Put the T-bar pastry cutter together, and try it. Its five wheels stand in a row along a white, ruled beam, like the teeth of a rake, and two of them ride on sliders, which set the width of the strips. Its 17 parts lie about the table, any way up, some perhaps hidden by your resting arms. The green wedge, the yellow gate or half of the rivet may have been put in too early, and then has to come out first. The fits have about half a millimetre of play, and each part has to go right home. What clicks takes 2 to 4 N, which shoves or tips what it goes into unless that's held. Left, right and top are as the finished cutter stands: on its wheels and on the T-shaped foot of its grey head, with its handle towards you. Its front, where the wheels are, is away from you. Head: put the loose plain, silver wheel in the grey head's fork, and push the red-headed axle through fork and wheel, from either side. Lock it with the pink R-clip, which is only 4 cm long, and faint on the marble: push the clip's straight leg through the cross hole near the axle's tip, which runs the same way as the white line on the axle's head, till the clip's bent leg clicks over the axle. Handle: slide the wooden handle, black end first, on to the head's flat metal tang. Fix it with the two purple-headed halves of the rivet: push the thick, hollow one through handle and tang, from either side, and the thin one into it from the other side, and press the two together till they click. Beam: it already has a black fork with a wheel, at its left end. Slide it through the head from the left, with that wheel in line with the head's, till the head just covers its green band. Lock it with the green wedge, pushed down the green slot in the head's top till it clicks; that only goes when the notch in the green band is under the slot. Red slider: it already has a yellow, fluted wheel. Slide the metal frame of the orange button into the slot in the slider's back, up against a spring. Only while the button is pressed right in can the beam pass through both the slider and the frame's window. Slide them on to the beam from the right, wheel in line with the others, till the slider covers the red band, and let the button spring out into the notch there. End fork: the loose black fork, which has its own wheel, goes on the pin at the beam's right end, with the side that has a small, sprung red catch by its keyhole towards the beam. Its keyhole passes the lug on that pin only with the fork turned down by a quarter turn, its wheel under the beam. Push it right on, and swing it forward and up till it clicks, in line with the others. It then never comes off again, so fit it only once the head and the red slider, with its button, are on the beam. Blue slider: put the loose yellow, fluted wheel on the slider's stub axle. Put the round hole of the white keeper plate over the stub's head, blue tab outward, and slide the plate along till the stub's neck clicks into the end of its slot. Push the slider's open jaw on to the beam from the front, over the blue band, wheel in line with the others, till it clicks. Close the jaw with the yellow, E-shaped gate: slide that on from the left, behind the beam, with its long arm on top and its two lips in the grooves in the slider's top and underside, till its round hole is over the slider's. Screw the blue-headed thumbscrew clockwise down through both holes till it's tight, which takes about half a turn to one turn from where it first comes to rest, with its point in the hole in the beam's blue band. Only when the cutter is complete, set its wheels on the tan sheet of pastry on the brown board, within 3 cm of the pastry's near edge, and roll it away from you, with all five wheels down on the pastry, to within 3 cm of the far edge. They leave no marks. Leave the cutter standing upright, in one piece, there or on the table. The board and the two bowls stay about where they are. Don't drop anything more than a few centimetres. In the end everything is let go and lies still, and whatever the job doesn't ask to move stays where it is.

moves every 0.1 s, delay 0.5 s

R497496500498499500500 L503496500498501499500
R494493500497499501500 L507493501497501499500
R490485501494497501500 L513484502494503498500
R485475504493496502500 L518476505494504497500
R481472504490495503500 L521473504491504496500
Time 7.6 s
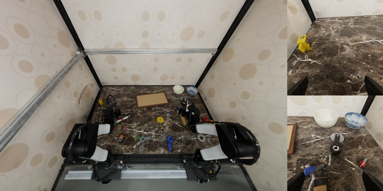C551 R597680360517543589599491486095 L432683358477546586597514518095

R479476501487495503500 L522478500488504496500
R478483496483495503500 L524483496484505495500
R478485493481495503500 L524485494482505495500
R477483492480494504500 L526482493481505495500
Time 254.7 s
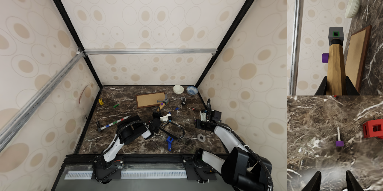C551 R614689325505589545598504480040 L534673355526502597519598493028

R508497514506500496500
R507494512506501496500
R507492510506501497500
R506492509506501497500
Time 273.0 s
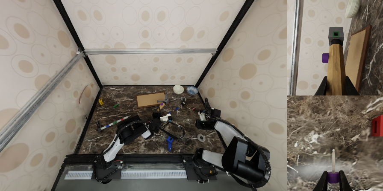C551 R613691324498594533599507486017 L534673355526502597519598493028

R504495510505500498490
R504496509505500498490
R503497507503500499490
R501498504
R500500502
R500500502
R501500502
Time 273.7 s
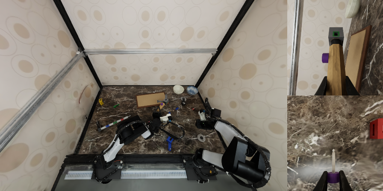C551 R614691325499593536599506486017 L534673355526502597519598493028

hold
hold
hold
hold
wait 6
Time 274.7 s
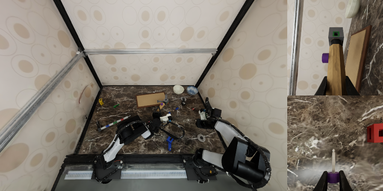C551 R614690326500593538599506486017 L534673355526502597519598493028

hold
hold
R490498499502497503490 L497500498498501498490
R480496497503495506490 L494499496495502495490
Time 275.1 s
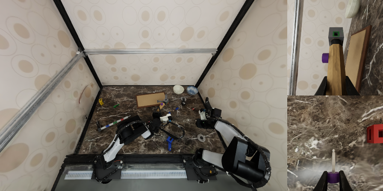C551 R614690326500593537599506486017 L534673355526502597519598493028

R466493495505491510490 L490498494491503491490
R455492491506488513490 L488493492488504487490
R456497488504489513490 L492490494489505487490
R453499486502488515490 L491493494488505487490
R451498486502488516490 L489499494486505487490
R455498487502489514490 L488503495487504490490
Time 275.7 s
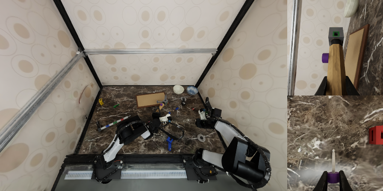C551 R612688328496591541599509490017 L532675353526506596521597489028

R453497486503489515490 L489502494486505489490
R452496487503489516490 L489500494486505488490
R456497487502490515490 L489500494487505489490
R455495490503490515490 L489500493486505488490
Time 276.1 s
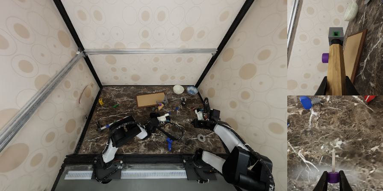C551 R600685327481587546598520503017 L530671350532512594533592478028

R454494491504489515490 L489501492485505487490
R457494492504490514490 L490502492486504489490
R457492494504491515490 L490501492486505489490
R456491495505491515490 L490501492486505488490
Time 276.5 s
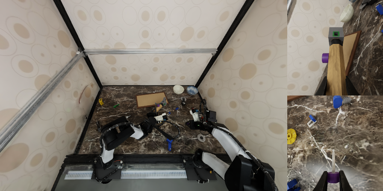C551 R587683324464581547593532517017 L526671348538519591541584465028

R458492495504491514490 L489502492487505489490
R458491496505491515490 L489501492486505489490
R456489499506491515490 L490500491486505488490
R458490499505491514490 L491500491487505489490
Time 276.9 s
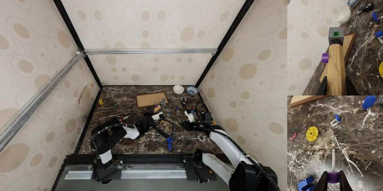C551 R574681323450574545586541529017 L523670346543525587549574454028

R458488501505491514490 L490500490486505488490
R457488503505492515490 L489501489485506488490
R463490501505493513490 L490501490486506490490
R462488504505493513490 L491500490486506489490
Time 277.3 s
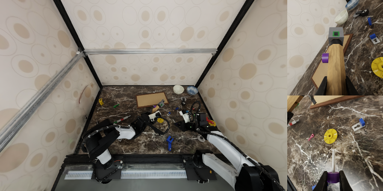C551 R561679322436564542577550540017 L519669345549530582555562444028

R462486507506493512490 L492500489486506489490
R462486507506493511490 L492502488486506489490
R468483511506495510490 L493502490489505491490
R474479516506497509490 L496502491491505493490
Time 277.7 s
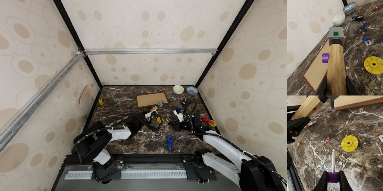C551 R548676322425555537566556550017 L515668342556533576559548436028

R478479517506498507490 L498502492493504495490
R481482513505499506490 L498500494494504496490
R484487509503499505490 L498499495495503497490
R487491507502499504490 L497500496496502497490
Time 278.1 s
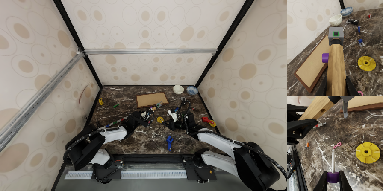C551 R538676323418548532557561555017 L512667340562535570561534429028

R490492506502499503490 L497500497497502498490
R491492505502499502490 L498501498
R491492505 L498500498
R491493506 L498500498
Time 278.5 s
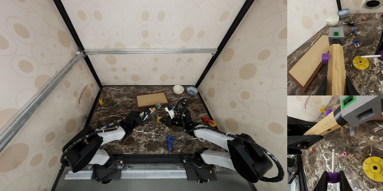C551 R533672328415543532553561559017 L512668339565536566561527425028

R492495505 L498500498
R494496503 L498500499
R495496501 L498499499
R496496500 L498499499
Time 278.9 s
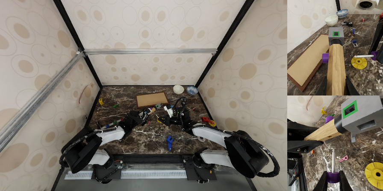C551 R531671330415542532552561559017 L512668339567536565560525424028

R496496500 L498499499
R496497500 L498499499
R496497499 L498499499
R496497499
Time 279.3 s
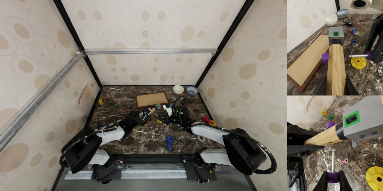C551 R530670331415541532552561559017 L512668339567537565560525424028

R496496500
R497497500
R497497500
R497497500
R497497500
R497497500
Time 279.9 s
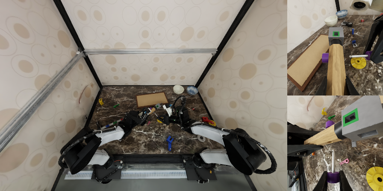C551 R529670331415541532552562559017 L511667338567536565560524424028

R497497500
R498498501
hold
hold
hold
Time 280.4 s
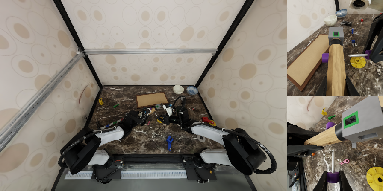C551 R529670331414541532552562560017 L511668338567537564560524424028

hold
R497500501501502501490
R494501501501503502490
R494502500501504502490
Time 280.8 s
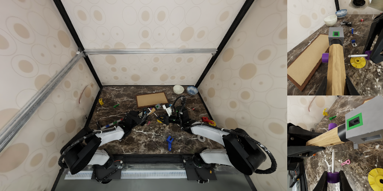C551 R528669331414540532551562560017 L511668338567537564560524424028

R498504500500503501490
R502505499
R503506499
R503506498
R503506498
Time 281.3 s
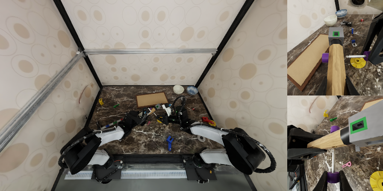C551 R526668332414538533550561561017 L511668338567537564560524424028

R503507498
R503507498
R503506498
R503507498
